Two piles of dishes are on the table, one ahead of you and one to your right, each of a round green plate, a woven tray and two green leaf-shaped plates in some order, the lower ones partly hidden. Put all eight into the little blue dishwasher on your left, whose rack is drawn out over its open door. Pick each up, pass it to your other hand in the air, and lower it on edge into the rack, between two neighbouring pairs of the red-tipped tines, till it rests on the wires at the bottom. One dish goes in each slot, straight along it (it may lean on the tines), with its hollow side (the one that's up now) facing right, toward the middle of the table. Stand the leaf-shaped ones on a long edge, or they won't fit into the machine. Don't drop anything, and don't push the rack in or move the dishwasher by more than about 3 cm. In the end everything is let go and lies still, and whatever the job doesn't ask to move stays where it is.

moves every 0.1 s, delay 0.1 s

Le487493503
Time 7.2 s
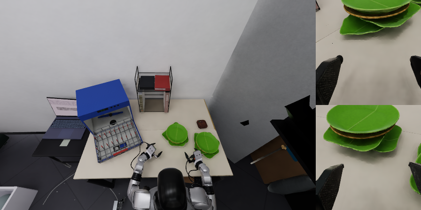C549 R564744343466533588593498537082e579734258 L503749350569531565567507426082e462736275

Le475484506
L502499499e470478509
L505499498499501497500
L504500498499500497500
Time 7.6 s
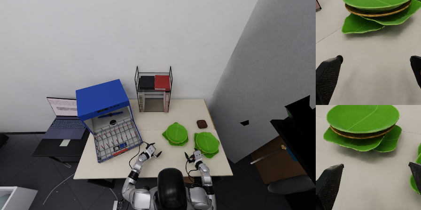C549 R564744343466533588593498537082e579734258 L502750350568533565567509426082e456732277

hold
L498498502
L498498502
L498498502
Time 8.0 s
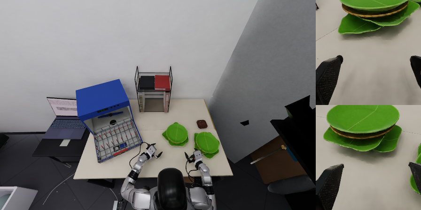C549 R564744343466533588593498537082e579734258 L504750349569532565567508426082e454731277

L498498502
L498498502
L498498502
L498498502
L498498502
L498498502
L498498502
R508498497501501497460 L498499502
R515496493501503493460 L498499502
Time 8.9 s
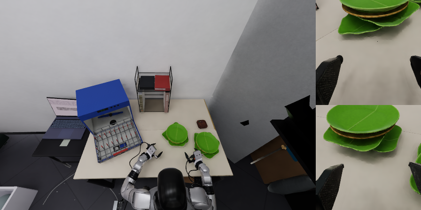C549 R564745343466533588593498536075e579733257 L504750349569532565567507426082e454731277

R528490488502504486460 L498499502
R534484485504505482475 L498498501
R542483486505504476488 L498498501
R545484490505504472500 L498498501
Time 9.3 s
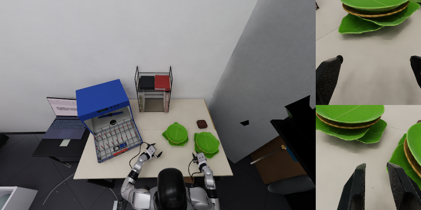C549 R574743338476537590593483532025e582730253 L504750350569532565567507426082e454731277

R545485493505502468500 L498498501
R544488494504501467500 L499498501
R540489494502498466500 L498498501
R536490495501496466500 L498498501
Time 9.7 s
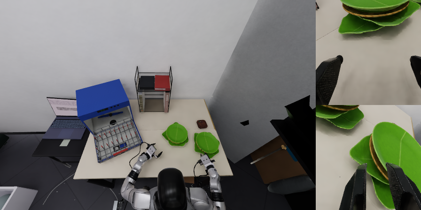C549 R588740336491538592581449529024e586724248 L504750350569532565567507426082e454731277

R530492494499494467500 L499498501
R527493494498492468500 L499498501
R523495493496490469500 L499498501
R520497493495489470500 L499498501
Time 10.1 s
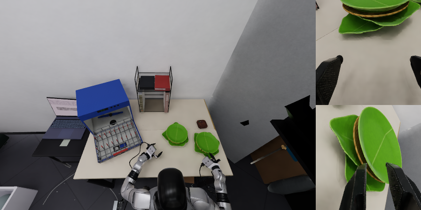C549 R598739334498541591553423536024e590718246 L503750350569532565567507426082e454731277

R516499493494489473500 L499498501
R514500493494489476500 L499498501
R512500494494491480500 L499499501
R510500494495492484500
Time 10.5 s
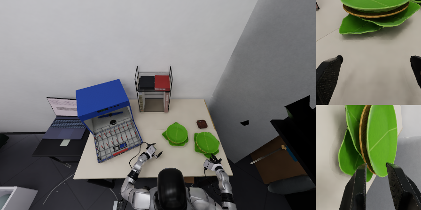C549 R602740331498549587521415548024e593712246 L503750350569531565567507426082e454731277

R509499495496495488500
R508498497498496491500
R507497499499498494500
R506496500500500497500
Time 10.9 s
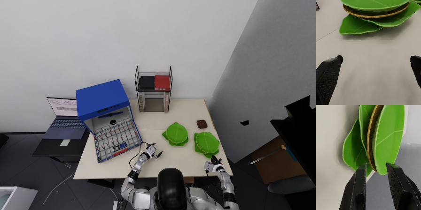C549 R603741330497553585506416553024e594709246 L503750350569531565567507426082e454731277

R506495500
R506495500
R506495500
R505496500
R505496500
R505496500
R505496500
R505496501
R504496501
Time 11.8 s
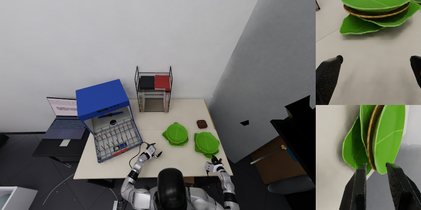C549 R604741330498553584505416553024e594709246 L503750350569531566567508426082e454731277

R504498500
R503498500
R503498500
R502498500
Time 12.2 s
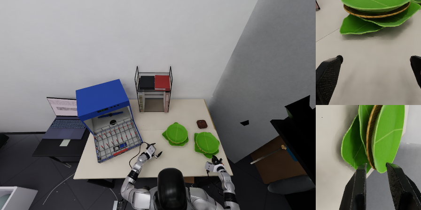C549 R604740330499553585505415553024e594709246 L503750350569531566567508426082e454731277

R502498500
R502498501
R502498501
R502499500
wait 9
R500503506501499499500
R500507512
R500512518500498497500
R501515520499498496500
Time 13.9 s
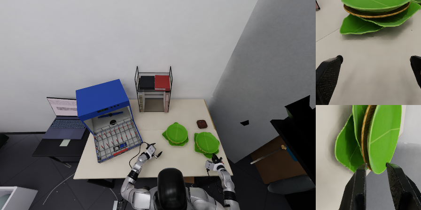C549 R605740333498551586504414551024e595709249 L503750350569531566567508426082e454731277

R501514515498499497500
R501513509
R500510506
R500506506
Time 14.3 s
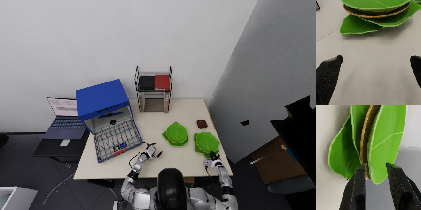C549 R604744338498552585501415552024e596711254 L503750350569531566567508426082e454731277

R500505506
R500504506
R500504507
R500504507
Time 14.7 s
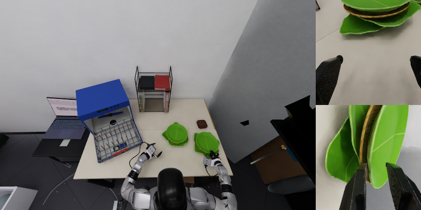C549 R604745341498552585501415552024e596712257 L503750350569531566567508426082e454731277

R500503504
R499502502
hold
hold
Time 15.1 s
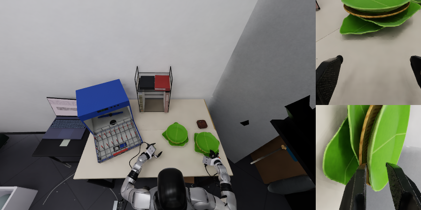C549 R605746342498553585501415553024e596712258 L503750350569531566567508426082e454731277

R498500501
R498500501
R498500501
R498499501
R498499501
R498499501
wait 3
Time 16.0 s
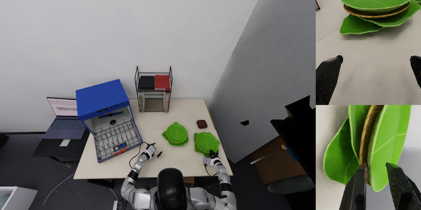C549 R604746342499553585501415553024e596712258 L503750350569531566567508426082e454731277

hold
hold
R500500501500500500476
R500500501500500500476
R501500501500500500490 L498493502500499498460
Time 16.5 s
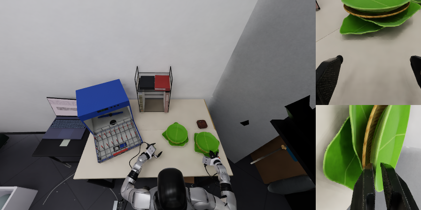C549 R604746342498553585500415553008e596712258 L503750350569531566567508426082e454731277

R501500500500500500495 L495487504500498497460
R502500500500500500495 L493475507499496494460
R502500500500500500495 L492468508499495492479
R503491501502501500495 L492456506499496489491
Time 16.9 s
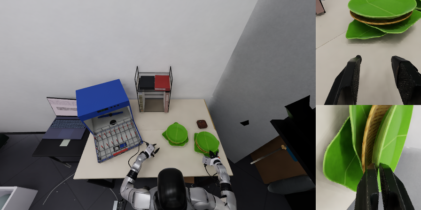C549 R604746342498553585500415553005e596712258 L501744352568529568570505428033e453730278

R502481502504501500495 L492449504499496488500
R502463502509501500495 L495441496499499488500
R502449503512501500495 L498439489499502488500
R507456508520503495495 L503443479499506491500
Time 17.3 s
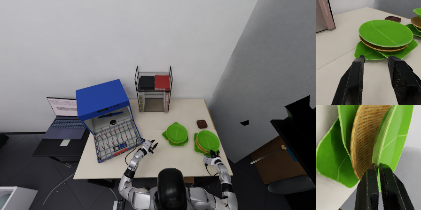C549 R605740342499550587500413550005e596712257 L499726353568519571572497431028e451727280

R511467514526506490495 L507448473499508494500
R507482516529505484495 L510459468499509498500
R498493516528503481495 L511468467499510500500
R482498514527497480495 L510478469499509502500
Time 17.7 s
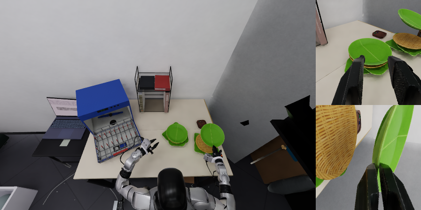C549 R606729347507520598492402521005e594715257 L501708344575515564566494425028e447721282

R471498512526494479495 L508484472499508503500
R455496509525489480495 L506492478499506503500
R446494506525486481495 L504496484499504503500
R438492502524483482496 L502499492
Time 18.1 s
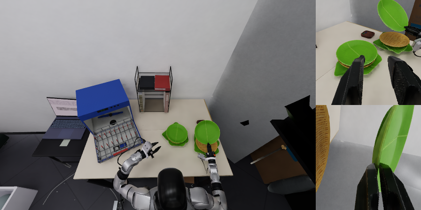C549 R595727351499485599471405486005e589724261 L504702335580517557559497419028e445717282

R433492498524481483496 L500500496
R429493492523479485496
R428494488522478486496 L499501501
R433495484520479488496 L498502501
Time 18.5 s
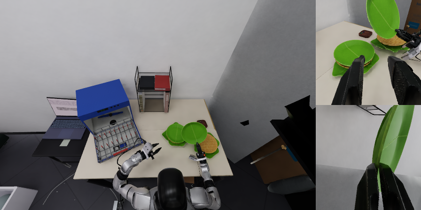C549 R572724350472459587462421451005e584730265 L505701333581518556558498418028e444716282

R438495482519479490496 L498502501
R449497482516482493496 L498503501
R456498483513484494496 L499503501
R468499486509489496496 L498502502
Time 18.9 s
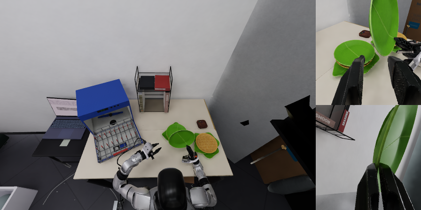C549 R553722343449446567469439427004e581732269 L505701333581518556558498418028e444716283

R475499489507491498496 L499502502
R485499494504495500496 L499502501
R492499497502497501496 L498503502
R495500498 L499503501
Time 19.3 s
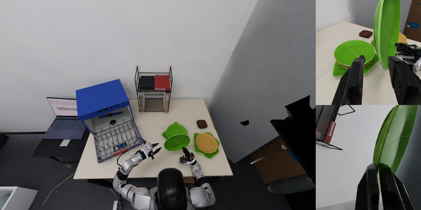C549 R546722340442444558473446420004e579733270 L505701333581518557558498418028e444716283

R496500499 L498503502
R496500499 L498503502
R496500499 L498503502
R496499499 L498503502
R496499499 L498503502
R496499499 L498503502
R496500499 L498503502
R496499499 L498503502
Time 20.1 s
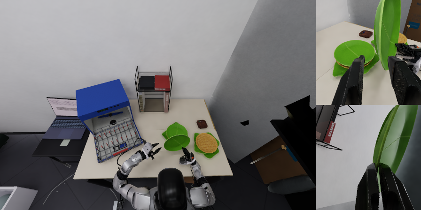C549 R546722340441443558474446420004e579733270 L505701334581518557558498418028e444716283

R497499499 L498502502
R497499500 L499502501
R497499500
R498499499
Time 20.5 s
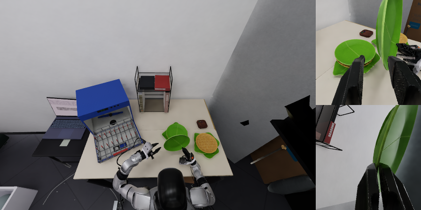C549 R546722340441443558474446420004e579733270 L504702334580518557558497419028e444716283

R498499499
R498499499
R498499500
R498499500
R498499499
R498499499
R498499500 L503492499504500500500
R498499500 L506485498508499501500
R498499499 L513478499511498502500
R498499499 L518476500512498502500
R498499500 L524487507508499501500
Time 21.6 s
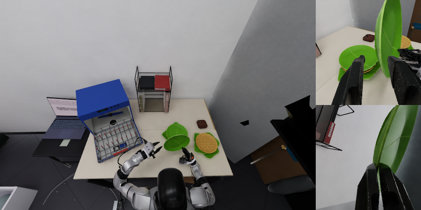C549 R546722340441443558474446420004e579733270 L507696334579514560560506420028e445715286

R498499500 L527499514
R498499500 L525504517
R498499499 L519504517
R498499499 L511502510500499501473
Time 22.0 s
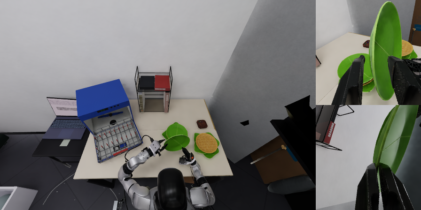C549 R546722340441443558474446420004e579733270 L516695338579512560559510420028e450714293

R498499500 L504500506501499500472
L501498503501499500487
L501498501501500500495
L501498501501500500495
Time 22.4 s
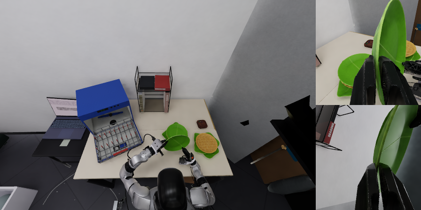C549 R546722340441443558474446420004e579733270 L517695340578513561560510421006e452714295

L502498500501500500495
R499499499500499500520e504497502 L501498500
R499499499500499500520e504497501 L502498500
R504505497500500500514 L502497499
